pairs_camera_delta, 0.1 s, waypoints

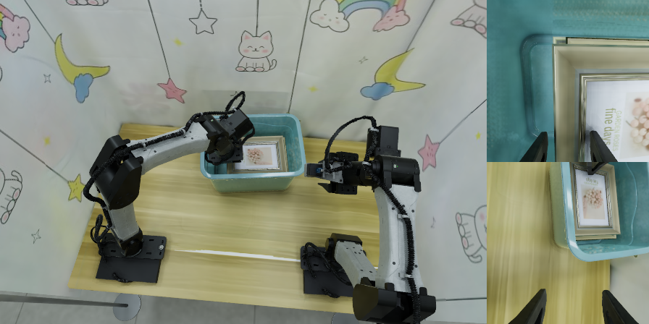R 212 30 786, -48 3 88, 6 -100 7, 52. L -44 -15 957, 12 22 97, 99 -10 -10, 38. Camera 955, 1 -46 -89

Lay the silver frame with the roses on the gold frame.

R: position x=+0 y=+1 z=+0 rotation rx=-0.4 ry=+0.5 rz=-0.3 grip=-1 | L: position x=+10 y=-32 z=-56 rotation rx=+0.4 ry=-0.8 rz=+0.3 grip=+1
